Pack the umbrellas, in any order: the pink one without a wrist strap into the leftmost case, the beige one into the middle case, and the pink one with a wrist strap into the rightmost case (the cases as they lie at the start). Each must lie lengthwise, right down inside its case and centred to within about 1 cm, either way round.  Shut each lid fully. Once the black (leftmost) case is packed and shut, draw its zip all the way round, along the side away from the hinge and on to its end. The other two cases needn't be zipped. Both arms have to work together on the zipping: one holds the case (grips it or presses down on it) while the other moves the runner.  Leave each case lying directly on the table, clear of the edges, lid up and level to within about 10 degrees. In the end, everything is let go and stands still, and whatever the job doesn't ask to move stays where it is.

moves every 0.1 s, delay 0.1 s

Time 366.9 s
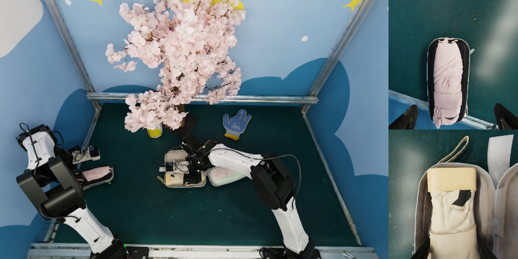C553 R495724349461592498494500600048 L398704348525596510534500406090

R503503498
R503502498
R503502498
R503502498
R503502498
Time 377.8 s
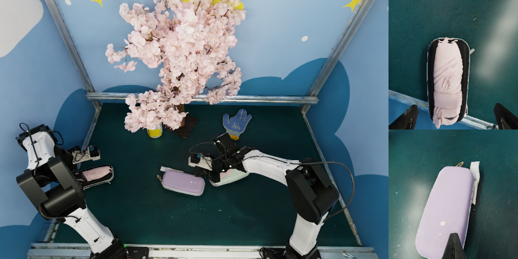C553 R509707347428570500504503600000 L398704348525596510534500406090

R546471509499512488500
R545482506498512487500
R547484506499513487500
R540482507501511489500
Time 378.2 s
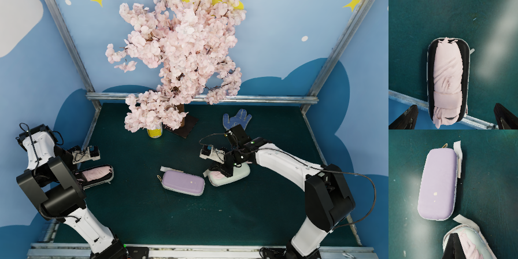C553 R523703349440580506518506598000 L398704348525596510534500406091

R541479508502512490500
R543479508501514489500
R536479508502512491500
R538479507501513490500
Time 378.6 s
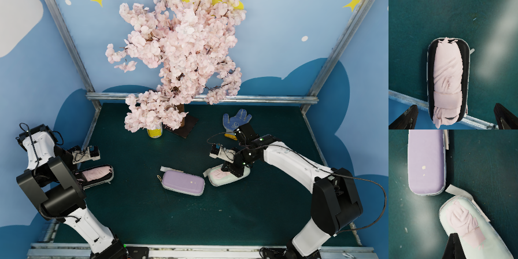C553 R536703349453588508530507595000 L398704348525596510534500406091

R541480505501514489500
R534481505502512492500
R534480503501513491500
R531481502501512492500
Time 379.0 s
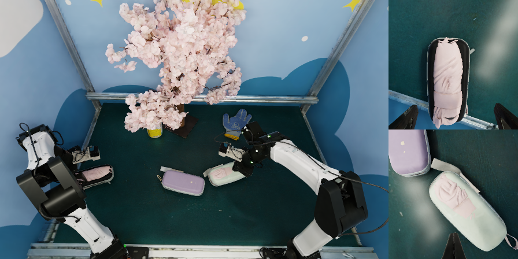C553 R546702348466593510542506591000 L398704348525596510534500406091

R531481502501512492500
R524481503503510495500
R520480503503509496500
R517480504503508497500
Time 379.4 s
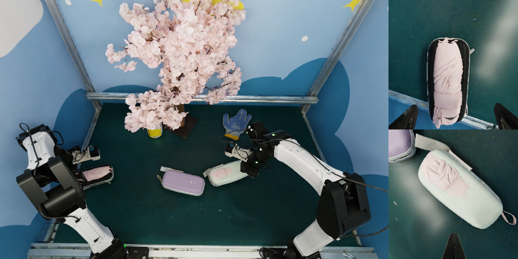C553 R554702347476597509550505586000 L398704348525596510534500406091

R517481504503508497500
R516481504504507497500
R514481504504506498500
R513481504504506498500
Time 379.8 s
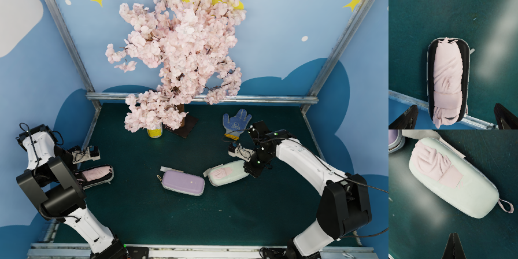C553 R558702347481598508555504583000 L398704348525596510534500406091

R513480505504506499500
R512480505504506499500
R509481505505505500500
R506481505505503501500
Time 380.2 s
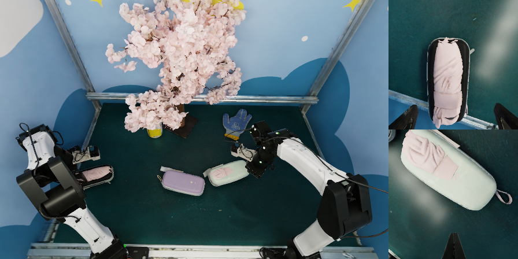C553 R561702346486599507559503581000 L398704348525596510534500406091

R504481506506502502500
R503481506506502502500
R503482506506502502500
R503482506506502502500
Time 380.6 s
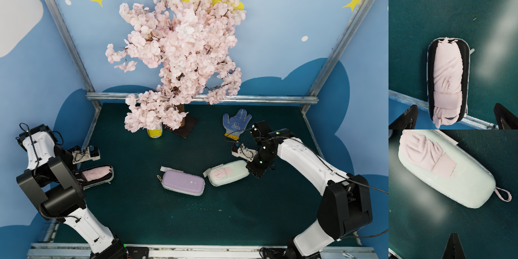C553 R562702346486599507559502580000 L398704348525596510534500406091

R502484506505502502500
R501489504503501502500
R500497502
hold
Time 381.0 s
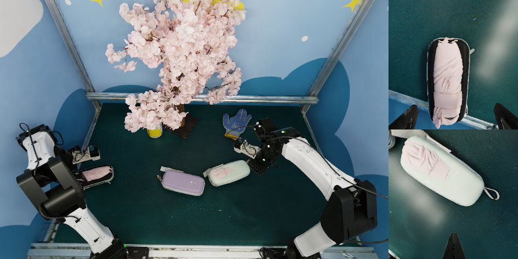C553 R563697348485598513561499579000 L398704348525596510534500406091

R499502499
R499502499
R499502499
R499502499
R499501499
R499502499
R499502499
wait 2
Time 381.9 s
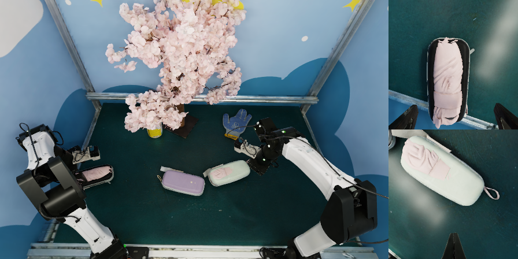C553 R563697348485598513561499579000 L398704348525596510534500406091

hold
R500502499 L498514504499501501500
R500502499 L497528508499503503500
L496539511498504503500
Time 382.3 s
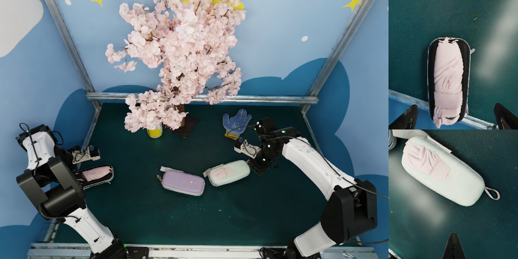C553 R563697348484598513561500579000 L398705348525596510534501406091

L496537509498504503500
L497533509499503503500
L497527506500502503500
L498525504
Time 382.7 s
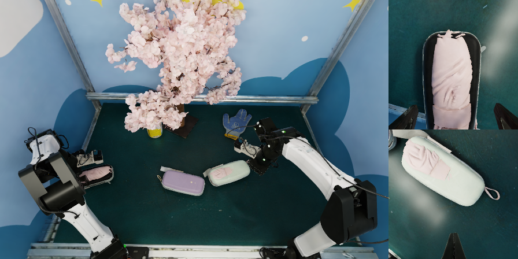C553 R563697348484598513561500579000 L397714350524597508533499406091

L498524503
L499522503
L499517503
L500515502
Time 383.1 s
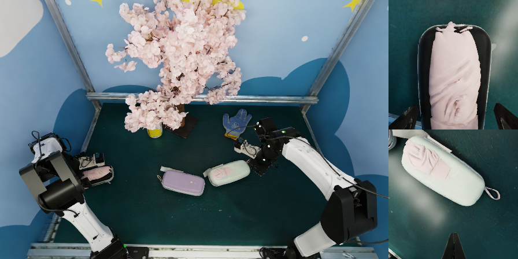C553 R563697347484598512561500579000 L396720350523597508533500406091

L501515501
L502516501
L502517500
L502516501
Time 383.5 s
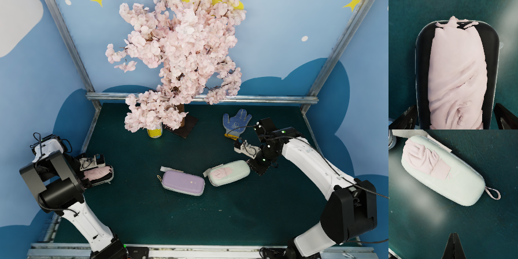C553 R563697347484598512561500579000 L396722350523597509533501406091

L502513500
L502510501
L502508500
L502508500
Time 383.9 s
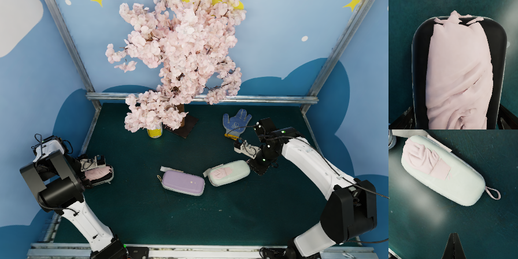C553 R563697347484598512561500579000 L396724351523597509533501405091

L502508499
L503508499
L503506499499501500494
L502504500499501500494
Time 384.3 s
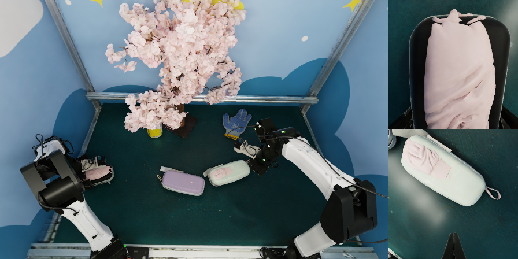C553 R563697347484598512561500579000 L396725350523597508532500405089

L500501500500500500488
L499500500500500500488
L499500500500500500488
L499500500500500500494
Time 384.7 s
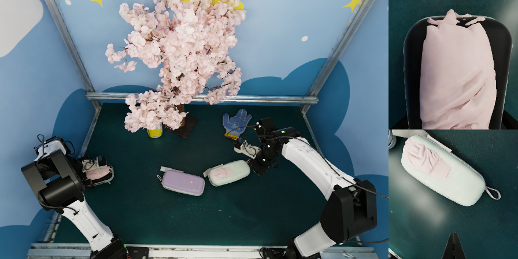C553 R563697347484598512561500579000 L397726350523597507532500405083

L499500500500500500494
L499500500500500500494
L499500500500500500504
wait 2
L506486501500500500490
L513473503
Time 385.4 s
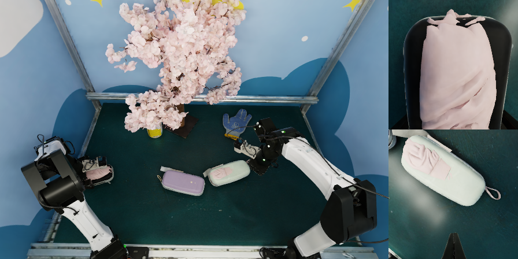C553 R563697347484598512561500579000 L397726350523597507532500405083

L518461503499500501490
L527452505
L532446505502499502490
L535444504502498503490
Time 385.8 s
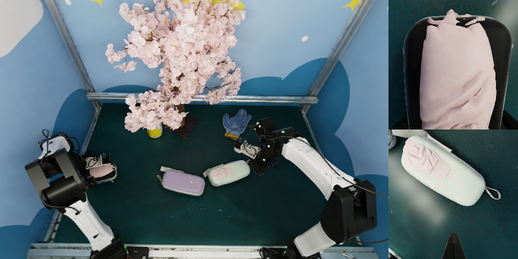C553 R563697347484598512561500579000 L402721351523597503529496404083

L526455501502497502490
L528461500501497501490
L532464499501496501490
L538462500502497502490
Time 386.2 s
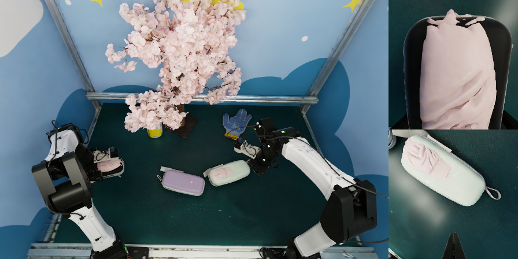C553 R563697347484598512561500579000 L411712352521598502528496404083

L531465500503497502490
L533471498503497502490
L536478495502496502490
L542481494502496502490
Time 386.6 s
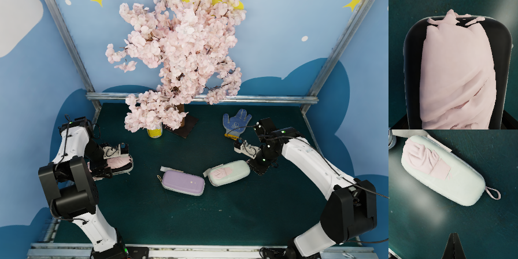C553 R563697347484598512561500579000 L422707353519598502527496404083

L534483495502497501490
L533484496504496501490
L534486495504495501490
L541487493504495502490
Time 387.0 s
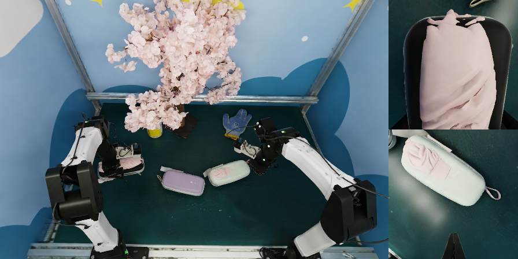C553 R563697347484598512561500579000 L433706351517598499527495404083

L534485498505496501490
L532485498506496501490
L533487497506495501490
L539488494506495501490
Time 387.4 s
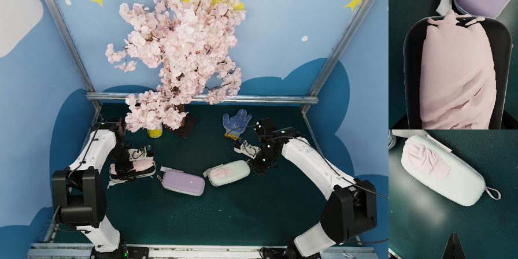C553 R563697347484598512561500579000 L445705348515599498527494404083

L532486496507496500490
L531486496507495499490
L532486496507495499490
L539487494507495499490
